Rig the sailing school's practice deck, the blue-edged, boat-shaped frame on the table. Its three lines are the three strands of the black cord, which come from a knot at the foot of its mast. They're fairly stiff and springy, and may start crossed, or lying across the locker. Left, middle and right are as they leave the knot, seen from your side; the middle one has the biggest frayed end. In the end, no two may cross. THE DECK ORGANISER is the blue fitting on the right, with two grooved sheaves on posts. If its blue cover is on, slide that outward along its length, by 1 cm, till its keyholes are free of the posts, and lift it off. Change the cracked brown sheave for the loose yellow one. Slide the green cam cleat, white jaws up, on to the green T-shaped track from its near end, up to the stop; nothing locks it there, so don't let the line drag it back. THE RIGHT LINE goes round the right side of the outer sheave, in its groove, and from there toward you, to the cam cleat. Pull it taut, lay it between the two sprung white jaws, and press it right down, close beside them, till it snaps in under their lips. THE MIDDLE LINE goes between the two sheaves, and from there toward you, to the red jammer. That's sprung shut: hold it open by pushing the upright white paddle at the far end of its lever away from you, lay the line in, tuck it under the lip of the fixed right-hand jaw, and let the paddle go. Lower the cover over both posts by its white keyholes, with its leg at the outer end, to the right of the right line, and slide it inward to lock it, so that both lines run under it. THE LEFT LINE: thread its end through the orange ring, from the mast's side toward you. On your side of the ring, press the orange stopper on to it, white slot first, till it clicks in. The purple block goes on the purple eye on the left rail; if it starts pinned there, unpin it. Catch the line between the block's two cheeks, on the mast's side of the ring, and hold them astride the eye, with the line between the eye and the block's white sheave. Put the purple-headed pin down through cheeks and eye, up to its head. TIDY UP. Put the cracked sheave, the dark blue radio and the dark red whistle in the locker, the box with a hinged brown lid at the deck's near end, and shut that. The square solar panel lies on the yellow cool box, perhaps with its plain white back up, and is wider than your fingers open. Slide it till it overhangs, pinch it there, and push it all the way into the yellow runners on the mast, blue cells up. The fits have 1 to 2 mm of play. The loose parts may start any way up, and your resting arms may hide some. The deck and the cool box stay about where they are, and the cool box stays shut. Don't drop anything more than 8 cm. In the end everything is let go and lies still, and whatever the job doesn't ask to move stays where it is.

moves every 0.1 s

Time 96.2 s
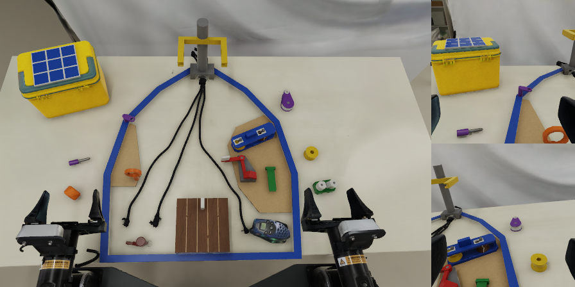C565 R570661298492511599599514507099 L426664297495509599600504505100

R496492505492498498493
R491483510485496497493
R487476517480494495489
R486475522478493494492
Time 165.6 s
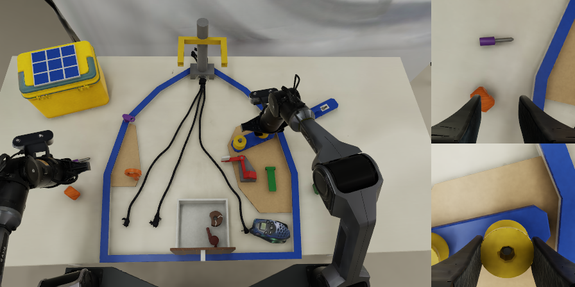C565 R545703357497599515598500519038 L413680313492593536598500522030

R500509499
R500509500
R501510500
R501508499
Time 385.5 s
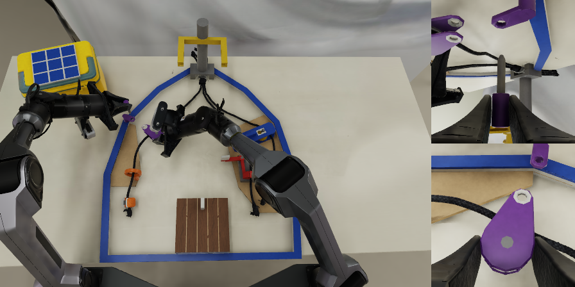C565 R463703353431571514521501598041 L444684368571557541449502586014

R497498508501498510490
R493497508501499506490
R491496509
R493493507
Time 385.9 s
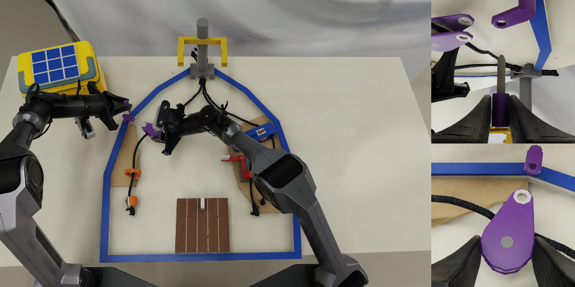C565 R462704356427567514521501598041 L444684368571557541449502586014

R493493504
R493494502
R491495502
R490495502
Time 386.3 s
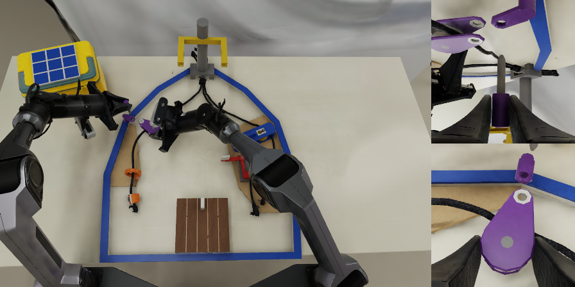C565 R460703357427566516522501598041 L444684368571557541449502586014

R491495501
R494495499
R496495497
R497494496
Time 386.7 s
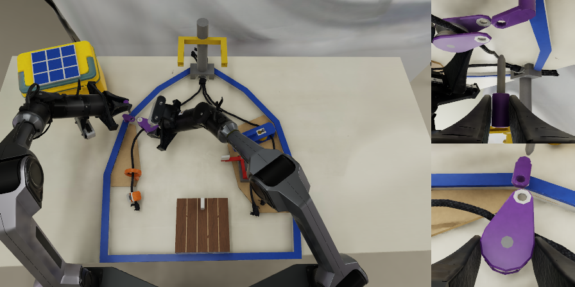C565 R459703359427566516522501598041 L444684368571557541449502586014

R497494496
R497494496
R497495496
R497496497
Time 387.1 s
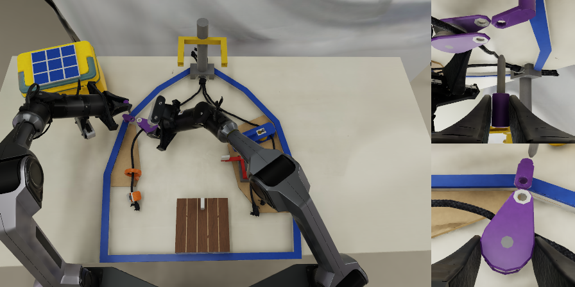C565 R458703358427566515521501598041 L444684368571557541449502586014

R498497498
R498497499
R499498500
hold
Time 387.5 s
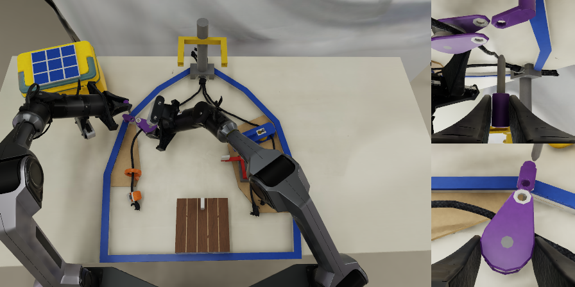C565 R458702358426566514520501598041 L444684368571557541449502586014

hold
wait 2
R497502502499499500490
R494504504499497500490
R492505504
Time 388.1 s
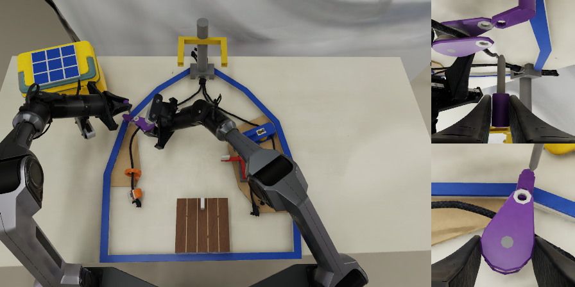C565 R456701359426565514519501598041 L444684368571557541449502586014

R493507504
R493506504
R493505504
R493505503
